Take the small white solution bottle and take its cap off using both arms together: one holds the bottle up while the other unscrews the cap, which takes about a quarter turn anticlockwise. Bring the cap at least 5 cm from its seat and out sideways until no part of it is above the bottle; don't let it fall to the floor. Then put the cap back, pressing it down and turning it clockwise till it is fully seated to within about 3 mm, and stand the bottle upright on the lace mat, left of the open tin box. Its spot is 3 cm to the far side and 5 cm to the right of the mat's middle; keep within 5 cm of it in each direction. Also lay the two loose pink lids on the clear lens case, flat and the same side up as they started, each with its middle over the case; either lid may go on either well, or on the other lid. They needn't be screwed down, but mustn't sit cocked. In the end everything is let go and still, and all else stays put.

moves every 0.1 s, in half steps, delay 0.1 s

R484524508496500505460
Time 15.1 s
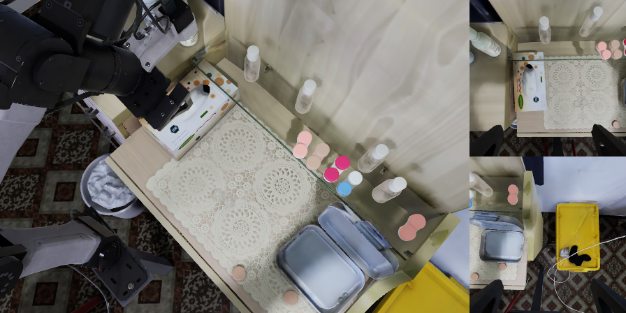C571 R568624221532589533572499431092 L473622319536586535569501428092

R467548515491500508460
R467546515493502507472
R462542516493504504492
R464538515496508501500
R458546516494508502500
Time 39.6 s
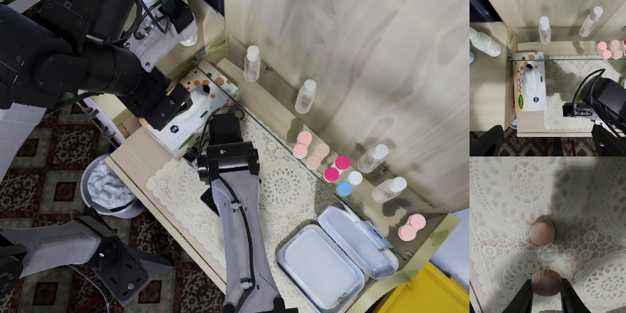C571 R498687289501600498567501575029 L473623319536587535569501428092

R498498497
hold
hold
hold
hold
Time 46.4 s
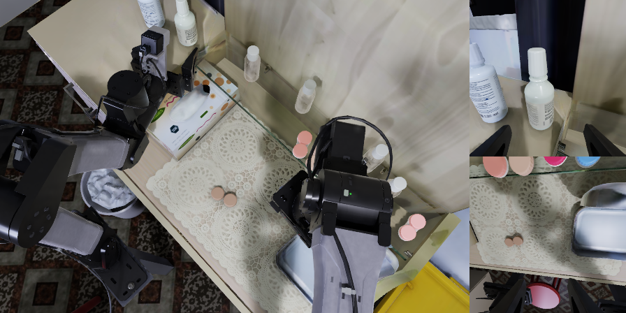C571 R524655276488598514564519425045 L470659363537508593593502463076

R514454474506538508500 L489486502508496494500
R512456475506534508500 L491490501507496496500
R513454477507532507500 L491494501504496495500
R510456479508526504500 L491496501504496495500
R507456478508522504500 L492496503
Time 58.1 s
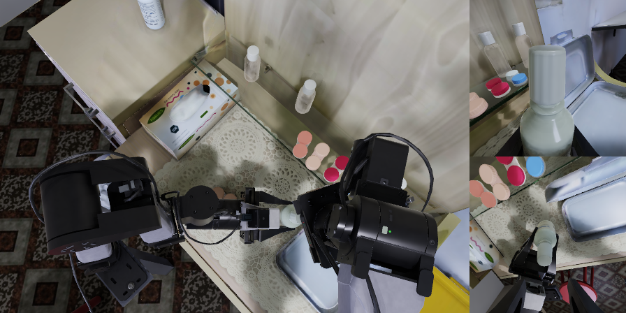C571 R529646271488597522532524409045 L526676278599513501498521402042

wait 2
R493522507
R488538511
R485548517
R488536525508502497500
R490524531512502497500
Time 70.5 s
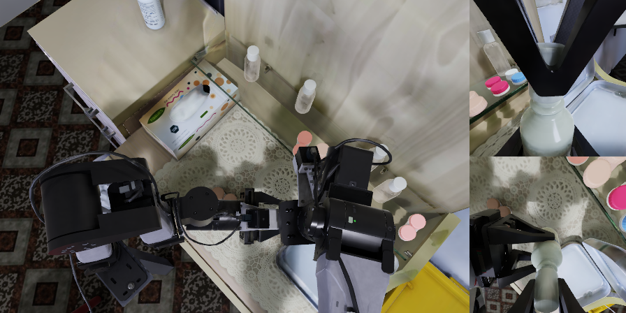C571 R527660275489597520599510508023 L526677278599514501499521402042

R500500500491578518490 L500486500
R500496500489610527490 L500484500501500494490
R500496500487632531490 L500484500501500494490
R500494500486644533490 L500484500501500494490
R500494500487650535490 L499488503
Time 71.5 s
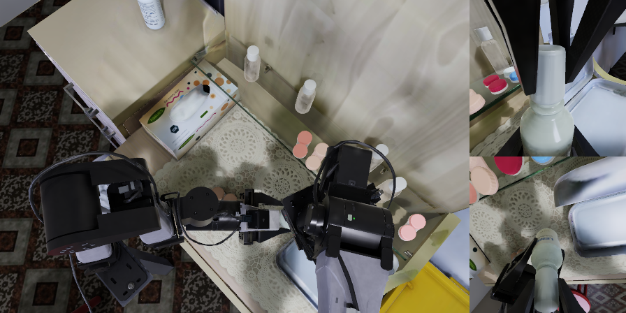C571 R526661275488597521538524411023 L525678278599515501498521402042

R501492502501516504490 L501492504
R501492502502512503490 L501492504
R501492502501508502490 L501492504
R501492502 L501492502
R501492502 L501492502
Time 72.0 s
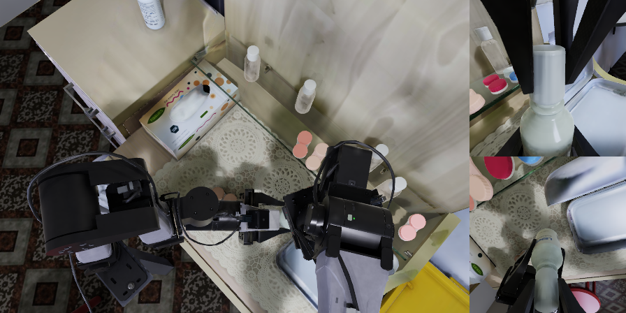C571 R526661275488597521532524408023 L525678278599515501498520402042

R501492502 L501494502
R501492502 L501494502
R499492503 L501494502
R499492503 L501494502
R501494504 L501494502
R501496504 L501496502
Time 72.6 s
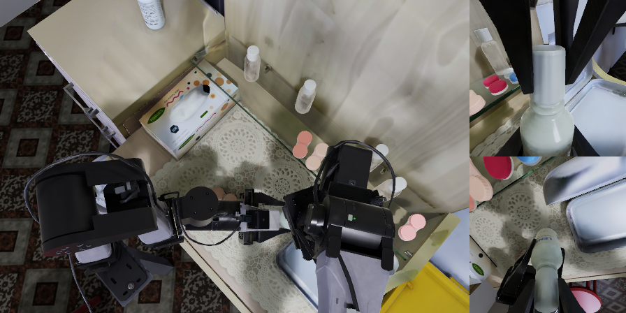C571 R526660274488597521532524408023 L525677278599515501498521402042

R502496503
R501498504
R501498504
R501498504
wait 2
L503498501501500497525
L503498501501500497525
L500504500500500500517
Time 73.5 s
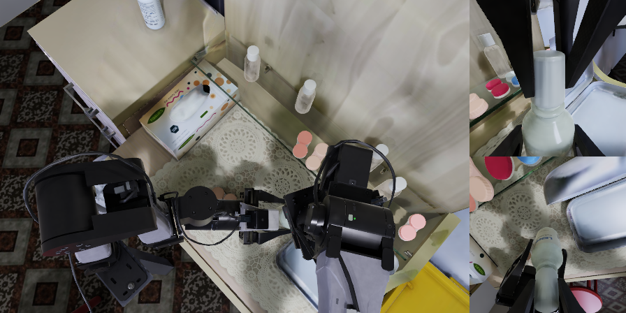C571 R526660275488597521530524408023 L526675278599511501498522403057

L497524499497500509500
L497536499496500515500
L497540499494500516500
L471532500493498522500
L446524498493498526500
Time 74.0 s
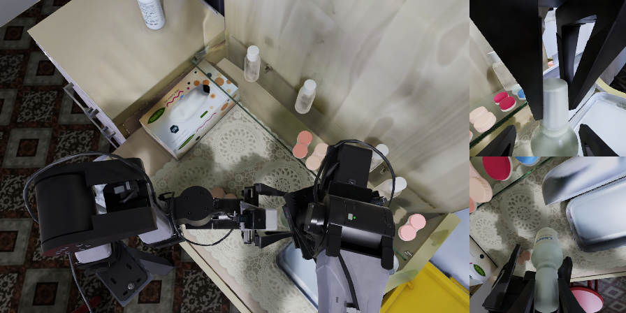C571 R526660275488597521530524408023 L526671278600505501500524403066

L421512498489496534500
L413518496482498546500
L432552495480500552500
R501500504499486498490 L438586491469500569500
R501504509497474495490 L440606490459500583500
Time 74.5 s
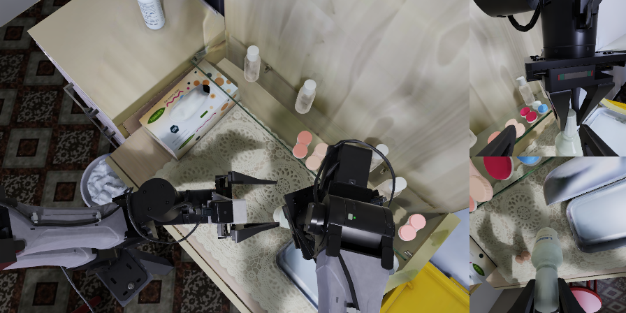C571 R526660275488597521532524408023 L514654280600502504504525403066

R502510513492462491490 L440584490457500580500
R501518509488454489490 L438560491457498572500
R499522506482448488490 L441564487458498570500
R497520502482444488490 L443578483457500568500
R494518502482442488490 L452588482461500560500
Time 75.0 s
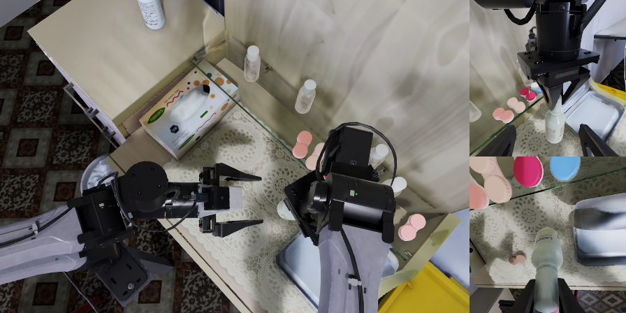C571 R528662280490598517553520418023 L508650280598521505502516401066

R493518497481442486490 L456582481465500552500
R493520497479442487490 L465568480474500540500
R493520497479442487490 L471552481477500530500
R494520494479448487490 L476544485481500525500
R496518491479452487490 L478538486483500521500
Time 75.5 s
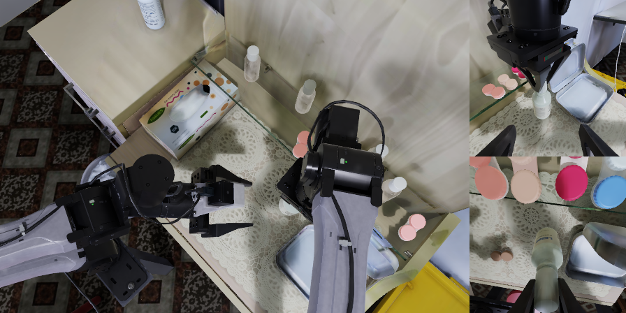C571 R528664284494599508579510439023 L505656280593536503500507400066

R495522486482464491490 L481534486485502520500
R496526483484476494490 L481532486485502520500
R495528482486484497490 L482532488486500519500
R493530483487488499490 L483532490488500518500
R492536484487492499490 L484530491491500516500
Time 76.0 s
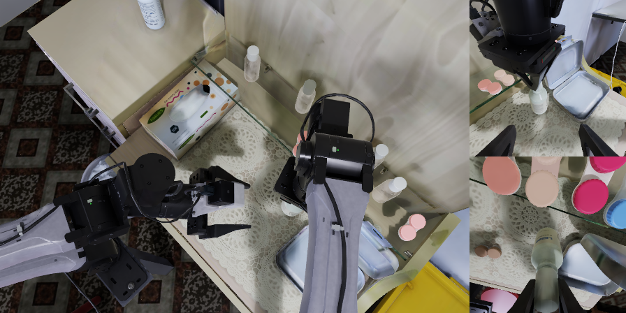C571 R529666285498600503589504455023 L503657279592540501500503400066

R492542484487496499490 L488526493493500512500
R493544486490498499490 L492516496496500508500
R492536488492498498490 L496510498
R492528491493498500490 L499504498
R493518493
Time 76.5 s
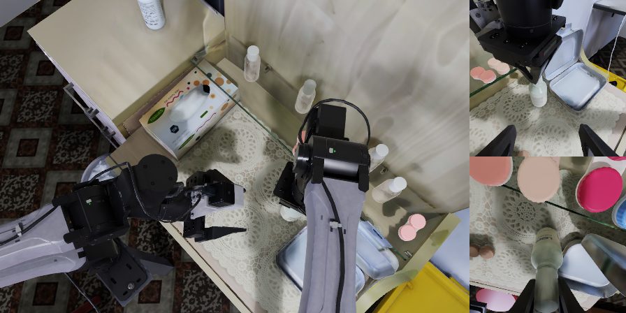C571 R529670284498600500590502456023 L502660278589545500500500400066

R493518493
R492518491494498499490
R492518491494498499490
R492516491
R495508496
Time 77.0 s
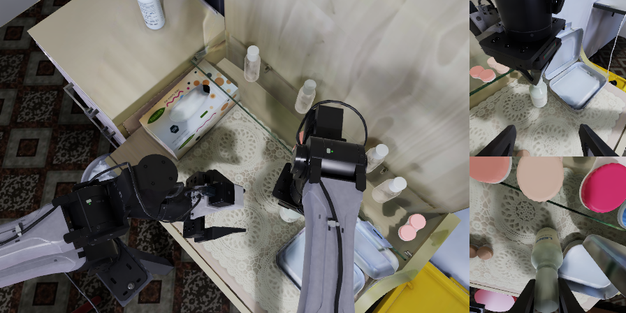C571 R528671284498600499590501457023 L502660278589545500500500400066

R499504498
R499504498
R499504498
R499504498
R499504498
R499504498
R499504498
R499504498
R499504498
R501504497
R501504497498500501516
R499504498498500501516
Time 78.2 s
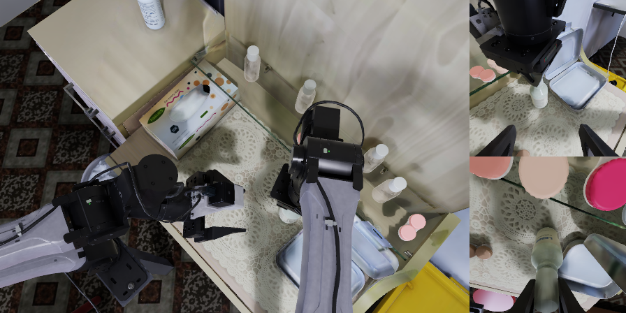C571 R528672283499600499590501457026 L502660278589545500500500400066

R499502498498500501512
hold
R501494502
R501492502
R499464498503500501500
R496434493506502501500
R488418475512502499500
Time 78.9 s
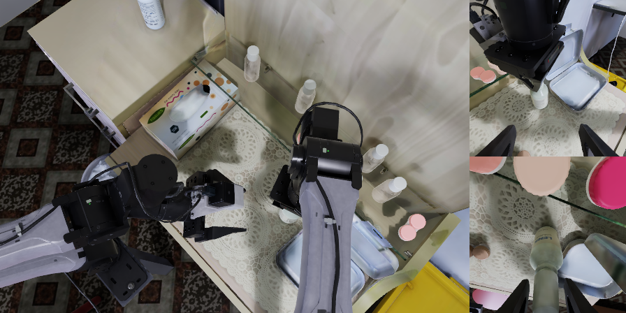C571 R528672283498600498590500457038 L502660278590545500500500400066

R477416455518500498500
R473422441519500499500
R474420450527502497500
R484434477528504498500
R489454488523504499500
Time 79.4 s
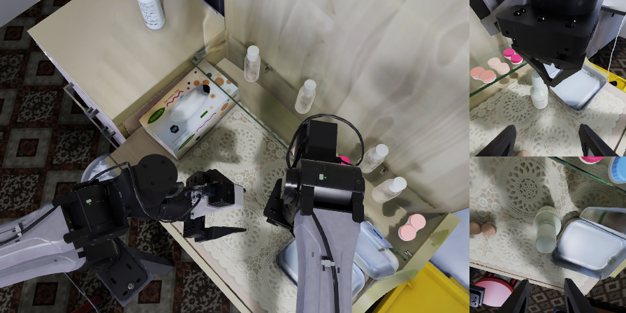C571 R524662274499600503591502458038 L502660278590545500500500400066

R494468499519504499500
R497474502514504500500
R498470504514504500500
R498468504514502500500
R498468504514502500500
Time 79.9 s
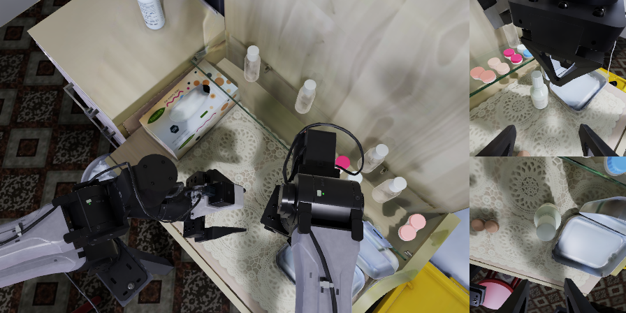C571 R523661273499600506591503458038 L502660278590545500500500400066

R497468502513502498500
R497472502512502499500
R498484501507502500500
hold
R500504500
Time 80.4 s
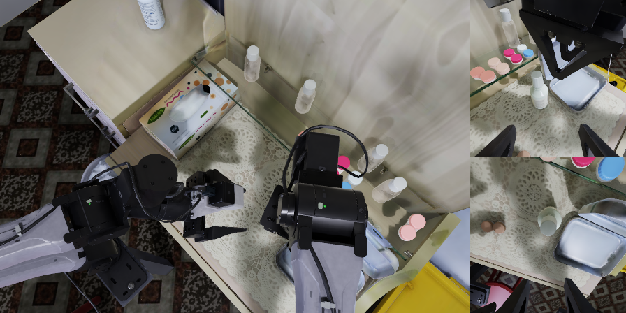C571 R523657273500599512590505457038 L502660278590545500500500400066

hold
hold
hold
hold
hold
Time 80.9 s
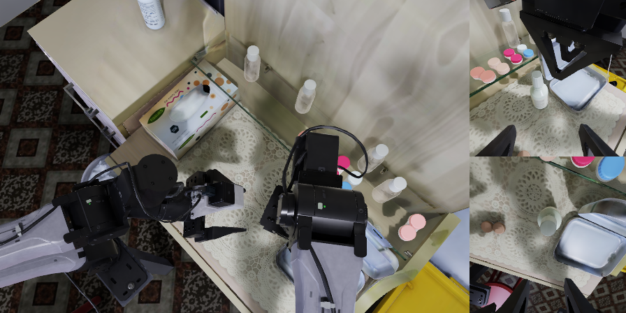C571 R523657273500599512590505457038 L502660278590545500500500400066

hold
hold
hold
hold
hold
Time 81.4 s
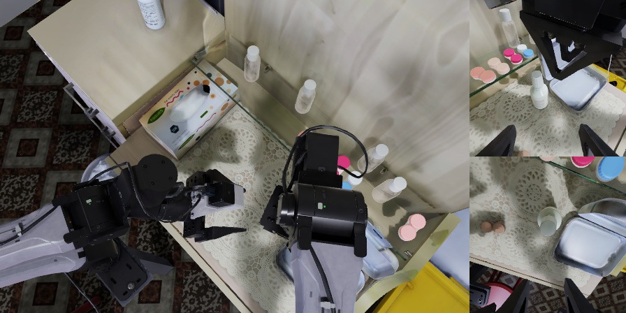C571 R523657273500599512590505457038 L502660278590545500500500400066

hold
hold
hold
hold
hold
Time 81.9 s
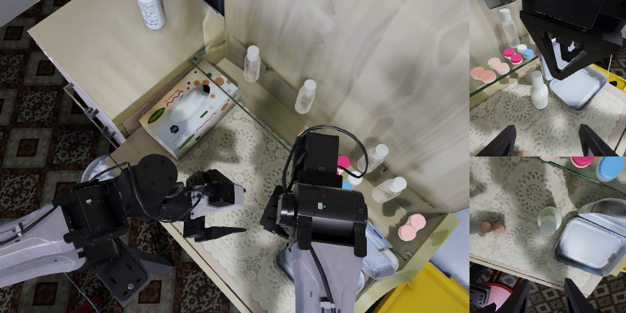C571 R523657273500599512590505457038 L502660278590545500500500400066

done
